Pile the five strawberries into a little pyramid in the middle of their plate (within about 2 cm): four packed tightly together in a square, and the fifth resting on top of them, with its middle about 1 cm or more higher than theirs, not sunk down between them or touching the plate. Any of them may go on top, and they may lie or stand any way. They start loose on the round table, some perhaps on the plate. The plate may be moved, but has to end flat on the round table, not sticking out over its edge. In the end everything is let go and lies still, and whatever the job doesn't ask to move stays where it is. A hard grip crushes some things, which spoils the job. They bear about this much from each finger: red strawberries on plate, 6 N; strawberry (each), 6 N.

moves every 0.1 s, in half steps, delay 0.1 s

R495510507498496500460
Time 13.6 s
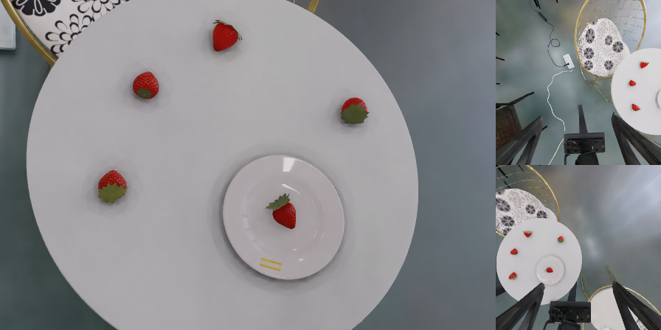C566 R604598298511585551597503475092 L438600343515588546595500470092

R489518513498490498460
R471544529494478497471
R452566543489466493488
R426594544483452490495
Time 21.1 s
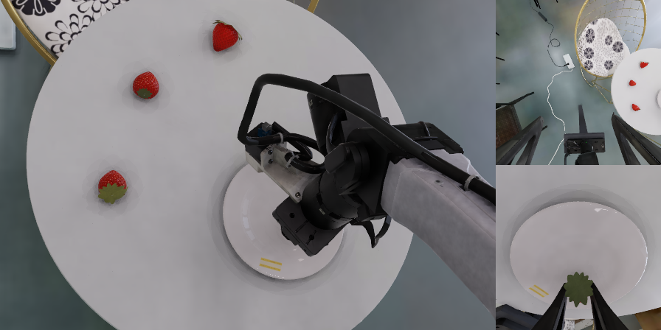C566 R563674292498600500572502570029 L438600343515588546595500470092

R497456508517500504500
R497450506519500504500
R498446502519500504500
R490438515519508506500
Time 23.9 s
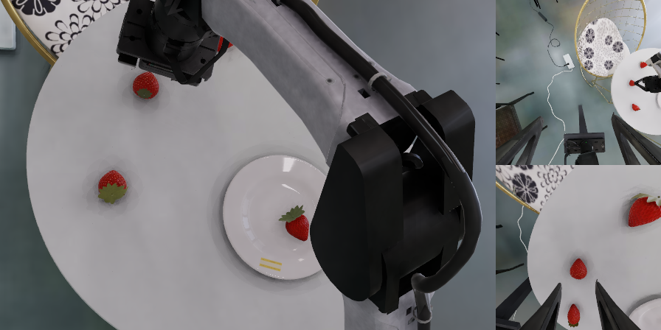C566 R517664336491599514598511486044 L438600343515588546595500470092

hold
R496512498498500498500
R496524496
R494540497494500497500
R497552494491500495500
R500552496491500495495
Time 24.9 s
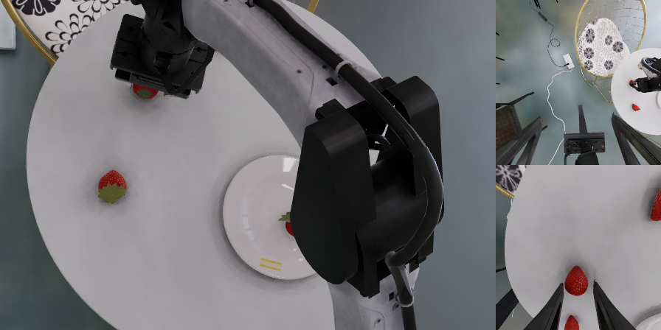C566 R517673334495600507599506486038 L438600343515588546595500470092

R498510504500500500495
R498508504500500500495
R498508502500500500495
R498506502500500500495
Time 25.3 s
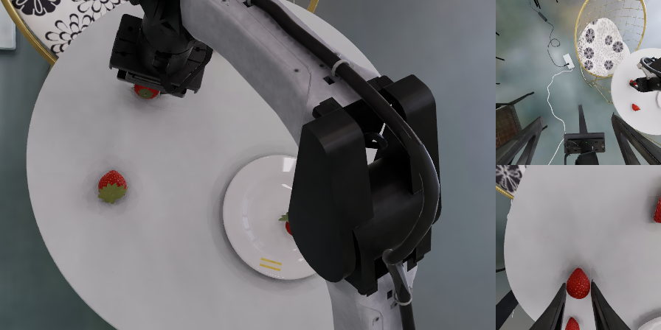C566 R516673335495600507599506486030 L438600343515588546595500470092

R498506502500500500495
R500506502
R500504500
hold
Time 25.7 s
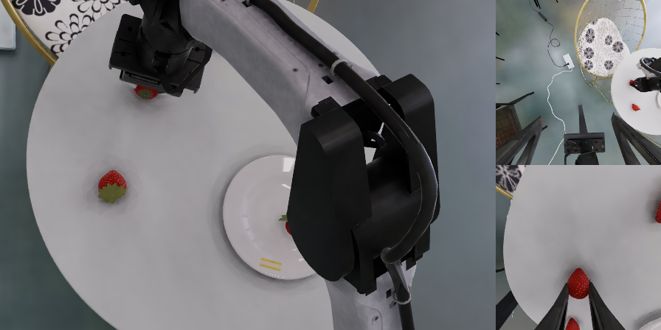C566 R516674335495600507599506486025 L438600343515588546595500470092

hold
hold
R500486500504500502500
R498470502506500503500
R500450500509500505500
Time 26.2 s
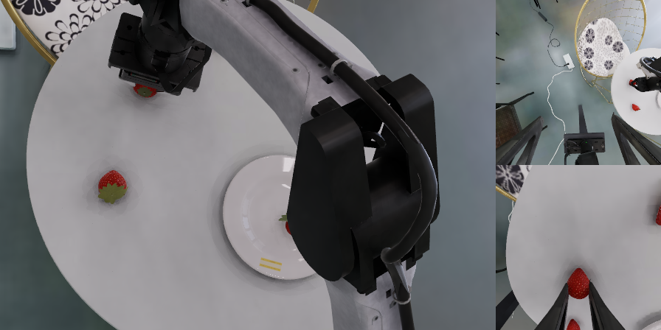C566 R516674335494599508599507486025 L438600343515588546595500470092

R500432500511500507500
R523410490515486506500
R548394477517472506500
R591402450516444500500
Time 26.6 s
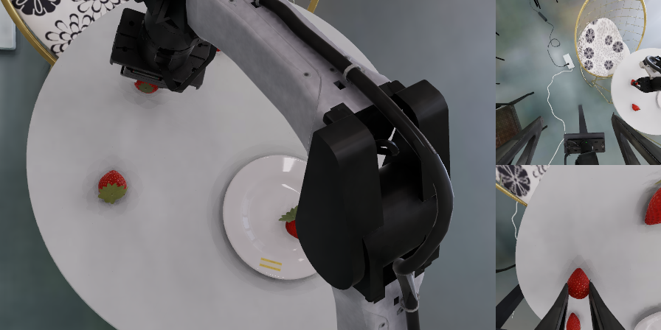C566 R517668334493599511599509488025 L438600343515588546595500470092

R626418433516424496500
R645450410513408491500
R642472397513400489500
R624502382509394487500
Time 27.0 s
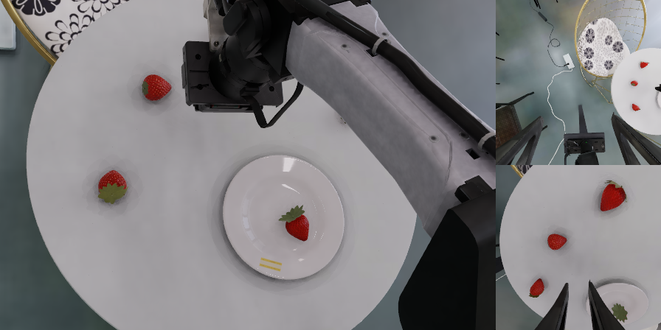C566 R535658322490598514598507520025 L438600343515588546595500470092

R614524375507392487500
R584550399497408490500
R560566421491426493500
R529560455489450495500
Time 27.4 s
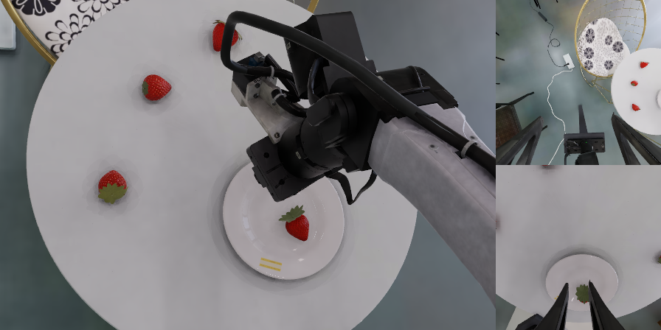C566 R551662306490599511582502557025 L438600343515588546595500470092

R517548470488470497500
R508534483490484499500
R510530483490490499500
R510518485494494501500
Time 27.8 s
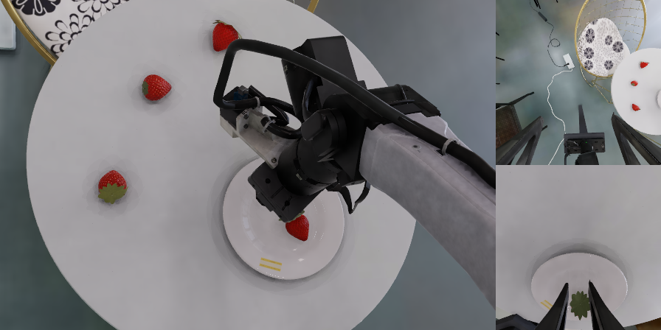C566 R554671302491600503569504572025 L438600343515588546595500470092

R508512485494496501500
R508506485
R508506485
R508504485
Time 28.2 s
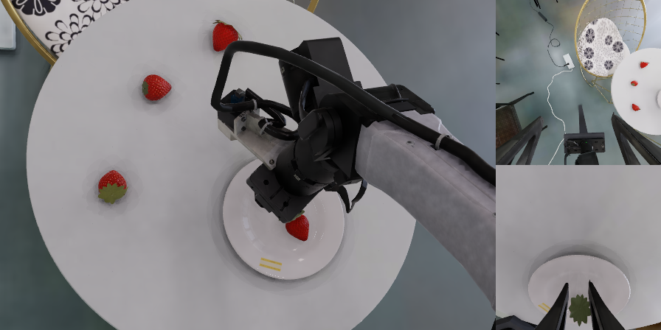C566 R554673301492600502569504573025 L438600343515588546595500470092

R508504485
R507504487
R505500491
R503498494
